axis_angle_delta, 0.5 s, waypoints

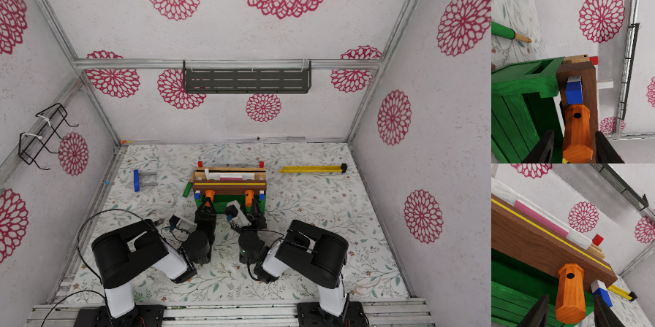R 315 -63 142, 100 -3 0, -2 -83 55, 45. L 321 81 137, 100 -1 -1, 1 -15 99, 43. Camera -117 -51 881, 64 0 -77, -1 -100 -1

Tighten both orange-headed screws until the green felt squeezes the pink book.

right position: 1.2 0.1 -0.3; rotation: -0.99 -0.09 -0.09 1.3; gripper: 4.4
left position: 1.0 -0.5 0.2; rotation: -0.74 -0.19 -0.65 2.2; gripper: 4.4
